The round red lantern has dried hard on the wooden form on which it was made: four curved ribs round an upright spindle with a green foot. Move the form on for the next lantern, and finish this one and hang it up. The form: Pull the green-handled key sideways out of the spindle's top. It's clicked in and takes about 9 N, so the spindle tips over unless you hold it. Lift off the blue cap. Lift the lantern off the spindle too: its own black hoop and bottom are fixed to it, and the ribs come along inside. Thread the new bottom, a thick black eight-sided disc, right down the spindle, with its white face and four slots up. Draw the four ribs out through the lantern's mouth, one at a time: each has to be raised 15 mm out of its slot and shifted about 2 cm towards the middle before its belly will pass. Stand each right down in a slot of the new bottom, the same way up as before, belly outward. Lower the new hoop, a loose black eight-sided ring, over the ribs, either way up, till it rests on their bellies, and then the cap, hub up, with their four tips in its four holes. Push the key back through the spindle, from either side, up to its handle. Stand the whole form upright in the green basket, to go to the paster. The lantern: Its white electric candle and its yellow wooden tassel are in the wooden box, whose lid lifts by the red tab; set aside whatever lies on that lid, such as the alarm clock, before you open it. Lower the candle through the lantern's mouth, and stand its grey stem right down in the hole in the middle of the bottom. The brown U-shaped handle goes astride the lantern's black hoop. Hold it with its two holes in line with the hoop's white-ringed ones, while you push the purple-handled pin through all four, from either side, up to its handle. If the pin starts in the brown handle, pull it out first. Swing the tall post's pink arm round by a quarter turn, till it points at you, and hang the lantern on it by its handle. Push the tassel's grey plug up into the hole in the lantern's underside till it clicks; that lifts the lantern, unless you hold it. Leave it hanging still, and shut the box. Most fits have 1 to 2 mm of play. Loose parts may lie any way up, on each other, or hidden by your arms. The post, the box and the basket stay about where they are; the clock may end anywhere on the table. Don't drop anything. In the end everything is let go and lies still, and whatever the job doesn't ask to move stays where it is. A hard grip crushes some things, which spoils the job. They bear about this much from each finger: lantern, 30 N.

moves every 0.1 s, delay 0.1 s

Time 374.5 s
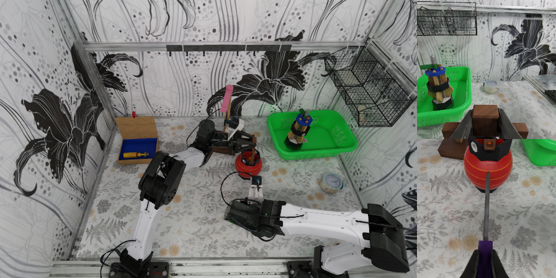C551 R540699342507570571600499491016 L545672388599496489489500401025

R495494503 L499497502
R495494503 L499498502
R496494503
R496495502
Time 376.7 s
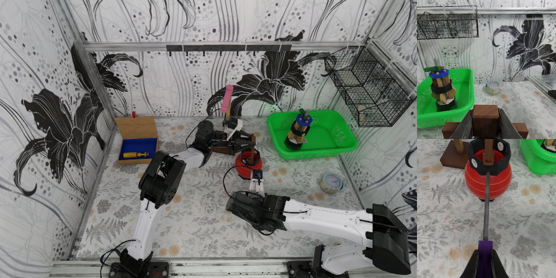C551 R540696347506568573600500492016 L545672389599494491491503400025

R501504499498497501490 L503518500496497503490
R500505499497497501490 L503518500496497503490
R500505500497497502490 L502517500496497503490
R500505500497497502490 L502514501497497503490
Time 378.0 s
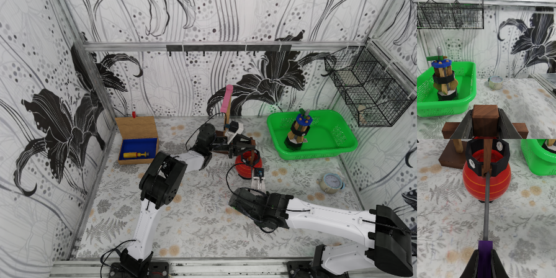C551 R542696348505568573600501493016 L545678389600498496496499400025

R498502499 L500495498
L500495498
L500495498
L500495499
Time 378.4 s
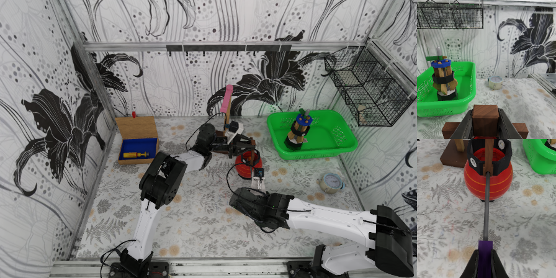C551 R541697348504569572600502494016 L545678389600498496496499400025

L500495499
L500496501
L500497501
L500498501
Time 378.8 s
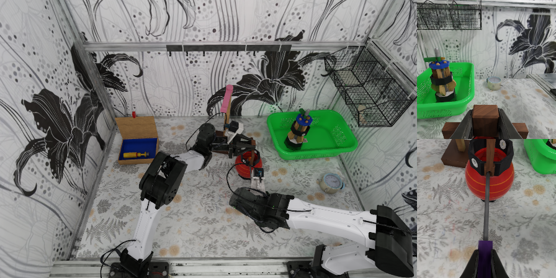C551 R541697348503569572600502494016 L545677389600497495495499400025

L500498501
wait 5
R502501500
R503501500500499498490 L501498500
R503501500
R503500500
R502499501
R501498501
R501498501
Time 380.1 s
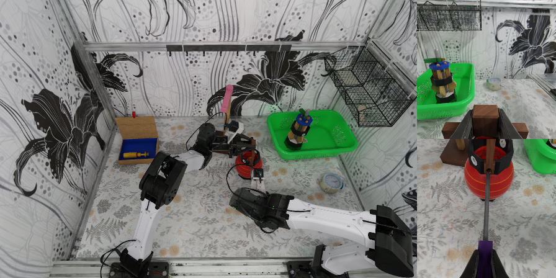C551 R541697348503569572600501495016 L545676389600497494494499400025

R501498501
R501498501
hold
hold
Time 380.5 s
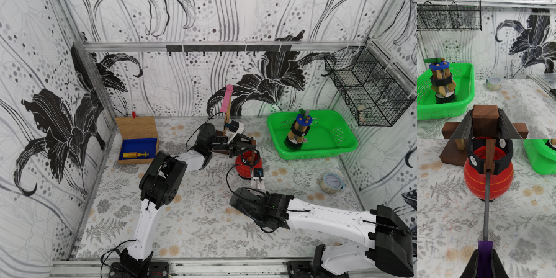C551 R542697348504569572600500495016 L546676389600497494494500400025

hold
R500498502
R500497503
R500497505
R499497506
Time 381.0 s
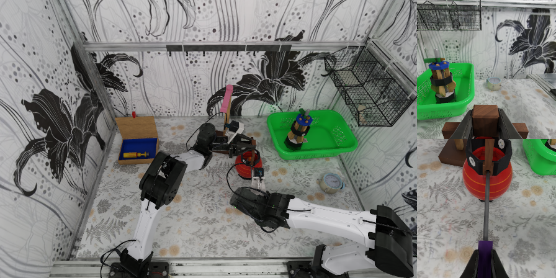C551 R542697349504569572600499495016 L546677389600497495495499400025

R498497508
R497498508
R496498508
R496499509
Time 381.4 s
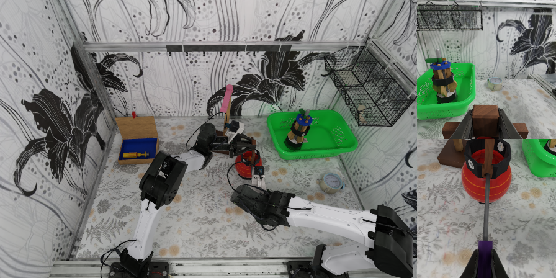C551 R543697350505569572600498495016 L546677389600497496496500400025

R497499510
R497500510
R497499509501501503490 L499499497
R496499507501501503490 L499499496
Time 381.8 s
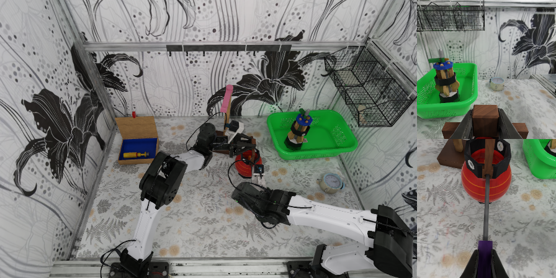C551 R543697352504570572600498496016 L546677390600497498498500400025

R497500506501502503490 L500499495
R497500506501502502490 L500499495
R497500506501502502490 L500499495
R497500506 L500499495
R498500505 L501499495
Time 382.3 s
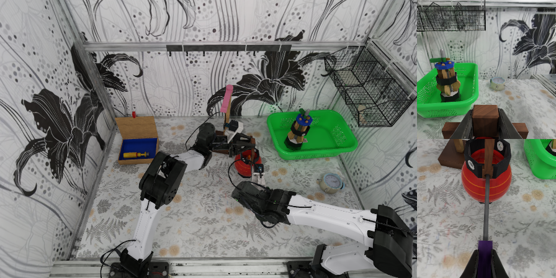C551 R542697352503569572600499496016 L545677391600497498498500400025

R499499504 L502500494
R500499502 L503499493
R500499502 L503500493499503500490
L503499493
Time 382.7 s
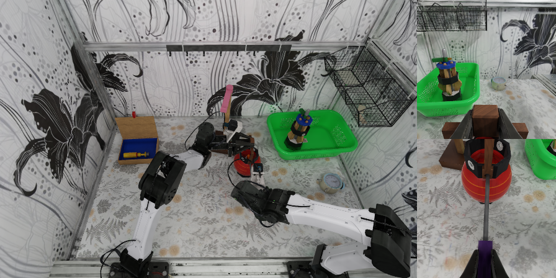C551 R542697353503569572600500496016 L544677391600497499499500400025

L503500493
L503499493
L503500493
L503499493
L503500493
L503500493
L503499493
R501499497 L503499493
R501499493 L503500493
R501499490 L503499493
R501499487 L503500494
R502499489 L502500495
R502499488 L501500498
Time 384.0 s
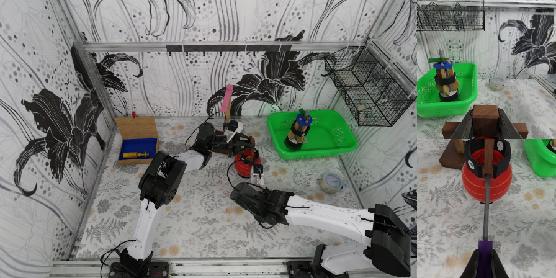C551 R541697351504569572600501494016 L545677390600497496496500400025

R502499487 L501500500
R502499488
R501499487 L500500502
R500499486 L499500504
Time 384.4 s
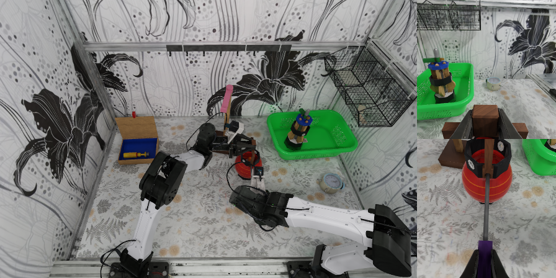C551 R542697350504569572600501493016 L546676388600497494494499400025

R500499487 L498500505501497500490
R501498490 L497500506501497500490
R501498491 L497500507502496500490
R501498492499497499490 L497500508502496499490
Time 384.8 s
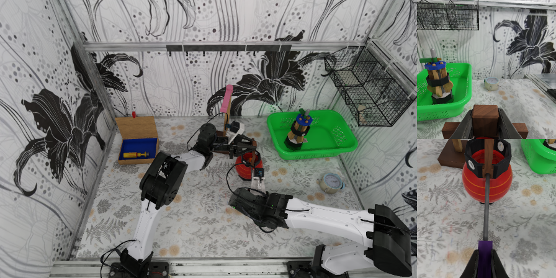C551 R542697349505569572600501492016 L546677387600497493492498400025

R501498492499497499490 L497500508502496499490
R501498492500497499490 L498499508502496499490
R501499492 L498500508501496500490
R501500493 L498502508501496500490
R501503495 L498505508501497500490
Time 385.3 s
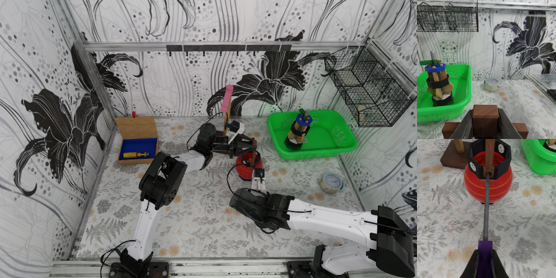C551 R541696347504568573600502494016 L546675387600497492492500400025

R501504497 L498506508500497500490
R501503499 L498506507
R500502499 L499506506
R500502499 L500506505
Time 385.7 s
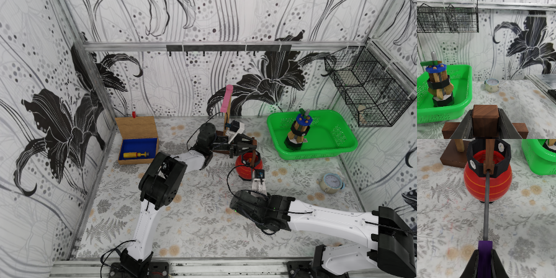C551 R542696347504568573600501494016 L546675387600496493493500400025

R500502499 L500506503
L501506503
L501506503
L501506502
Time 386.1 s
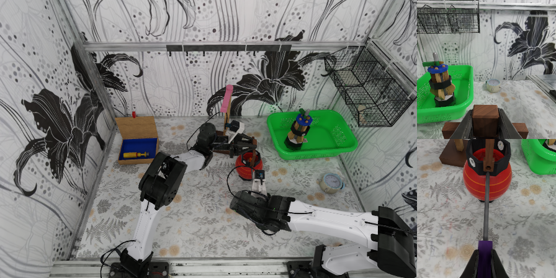C551 R542697347504568573600500494016 L546675388600496494494501400025

L501506501
R498499500 L500506501
R498499500 L500506501
L500505501
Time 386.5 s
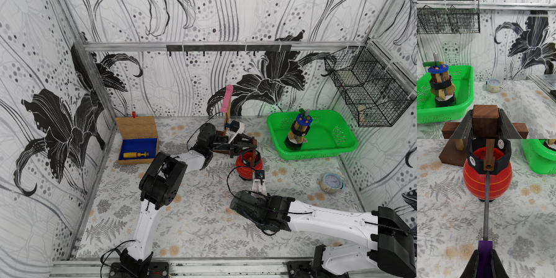C551 R542697346504569573600500494016 L546675388600496494494501400025

L500503501
hold
hold
hold
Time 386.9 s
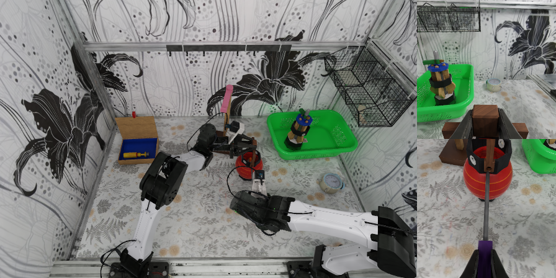C551 R542697346504569572600500494016 L546676388600496494494500400025

R500498503 L500501500
R501498505499501501490 L500501499500499501490
R501498505
R500498504
R500497504
R500497504
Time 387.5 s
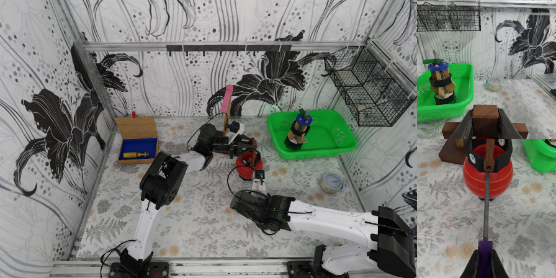C551 R542698346504570572600500494016 L546677388600497494494500400025

R500496504
R500496504 L499497499
R499497503 L499495499
R499498502 L499494499
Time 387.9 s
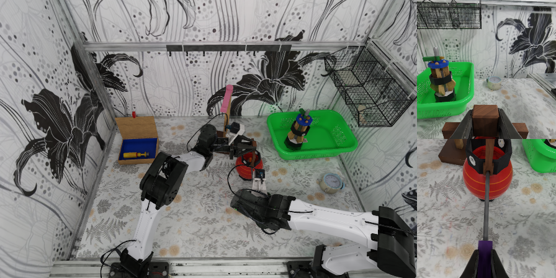C551 R542697347504570572600501494016 L546678388600498495495499400025

R499498501 L500494499
R500499501 L500494499
R500499501 L500494498
L500494498
L499494498
R500499499 L500494498
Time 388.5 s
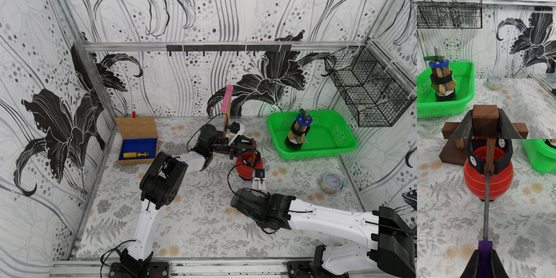C551 R542697347503570571600501494016 L546678388600498496496499400025

R500499496501499500490 L500494498
R500499496 L500495498
R501499497 L500498499
R503500500
